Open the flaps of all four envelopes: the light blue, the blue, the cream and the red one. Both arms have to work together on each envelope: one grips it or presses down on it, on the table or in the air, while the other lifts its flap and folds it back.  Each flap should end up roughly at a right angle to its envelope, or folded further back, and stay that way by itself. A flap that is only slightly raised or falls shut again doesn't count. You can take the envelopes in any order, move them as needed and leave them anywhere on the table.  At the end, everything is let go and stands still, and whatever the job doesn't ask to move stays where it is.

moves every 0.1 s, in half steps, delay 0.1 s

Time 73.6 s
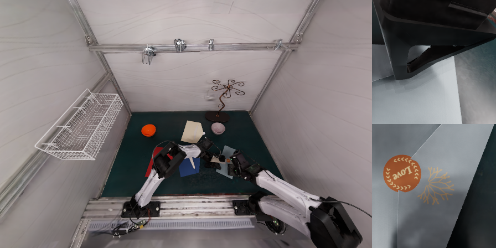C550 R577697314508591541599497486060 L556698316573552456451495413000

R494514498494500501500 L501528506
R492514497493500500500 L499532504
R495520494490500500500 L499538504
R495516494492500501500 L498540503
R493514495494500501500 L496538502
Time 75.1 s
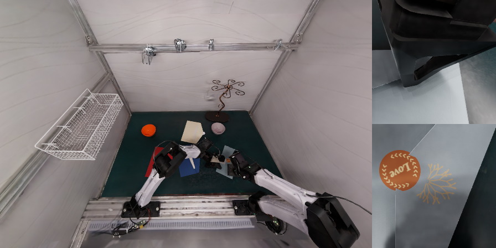C550 R577699314509592538599496487060 L557698316575549456450498413000

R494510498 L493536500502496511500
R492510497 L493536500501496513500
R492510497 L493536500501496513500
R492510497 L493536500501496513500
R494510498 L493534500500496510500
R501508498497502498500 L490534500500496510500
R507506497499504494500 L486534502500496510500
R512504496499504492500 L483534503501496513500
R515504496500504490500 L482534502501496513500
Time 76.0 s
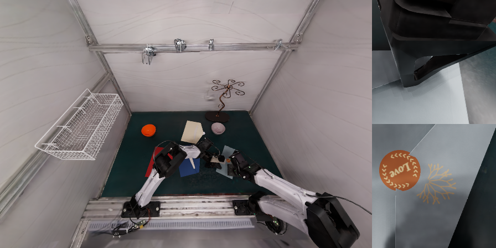C550 R577699314509592538599496487060 L557698316575549456450499413000

R521504495499506487500 L482534502501496513500
R527502497499506484500 L482536502501496513500
R530500496500508483500 L482534502501496513500
R528500495500508483500 L482534502500496514500
R525500496500506483500 L482534502500496514500
R527500497500506486500 L482534502500496514500
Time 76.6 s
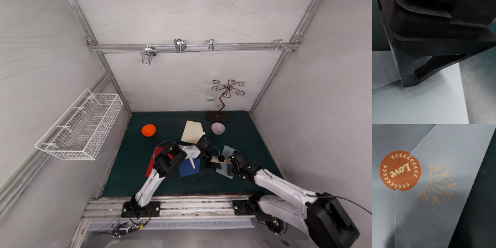C550 R577698314510592539599495487060 L557698316576548456450499413000

R525500496500508486500 L482534502500496514500
R522502496499506487500 L482534502500496514500
R516502494499506492500 L482536502500496514500
R513502495497504493500 L482534502500496514500
R513502495497504493500 L482534502500496514500
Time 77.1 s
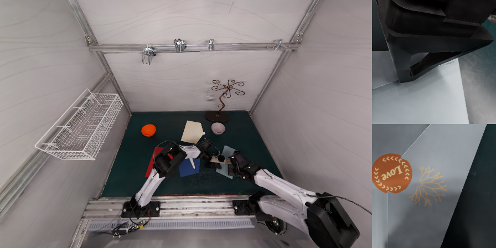C550 R578698314513591540599492485060 L557698316576548456450499413000

R512502496497502493500 L482536502500496514500
R512502496497502493500 L482536502500496514500
R512502496497502493500 L482534502500496514500
R512502496497502493500 L484534501501496513500
R512502496499502494500 L484534501501496513500
R512502496499502494500 L483534503501496513500
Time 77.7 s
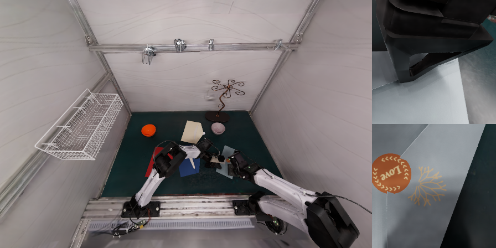C550 R579698314513591539599492485060 L557698316576548456449500414000

R512502496499502494500 L483534503500496514500
R512502496499502494500 L483534503500496514500
R512502496499502494500 L483534503500496514500
R511502495499502494500 L483534503500496514500
R511502495499502494500 L483534503500496514500
R512502496499502494500 L484532501500496514500
R512502496499502494500 L486532500500496514500
R513496499502502494500 L486534500498496513500
R513488502506502495500 L484532501498496513500
R515480506511504495500 L484532501498494513500
R517474507513504495500 L484532501498496513500
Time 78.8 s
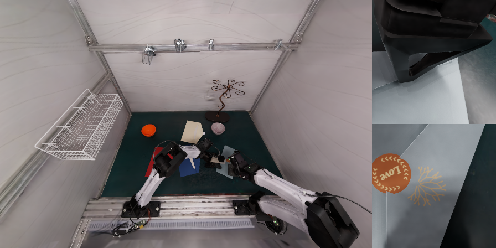C550 R579698314513591540599492485060 L557698316576548456449500414000

R520470509516506494500 L486534500498496513500
R521470512517506493500 L484534498498496513500
R521472512517506493500 L484534498498496513500
R522474513516506492500 L483534500497496515500
R512482514513504495527 L483534500497496515500
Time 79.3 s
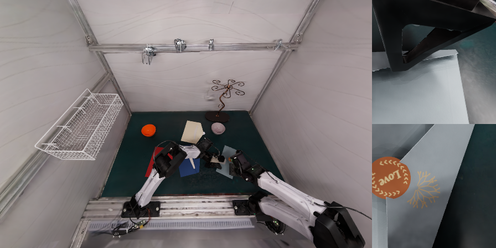C550 R580694315514588545598493483060 L557698316576548456449501414000

R502488514510502500527 L484534498497496515500
R488494514507498507515 L484534498497496515500
R469496512506494519500 L484534498497496515500
R462498515505492521500 L484534498497496515500
R460498516505492523500 L484534498497496515500
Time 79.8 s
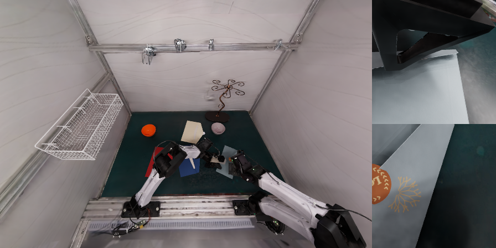C550 R583693315521586546597487481088 L557698316576548456449501414000

R460498516505492523500 L484534498497496515500
R461498514505492523500 L484532498497496515500
R461498514505492523500 L484532498497496515500
R461498514505492523500 L484532498497496515500
R462498512504492522500 L483534500497496515500
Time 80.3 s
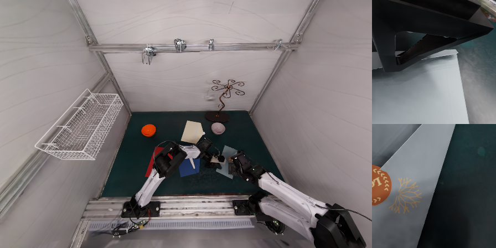C550 R583693315520586546597488480088 L557698316576548456449501414000

R466496510503492520500 L483532500497494515500
R474498506501494516500 L484532498497496515500
R482498502500494510500 L484534498497496515500
R488500499499496504500 L483532500497496515500
R494500498 L483532500498496513500
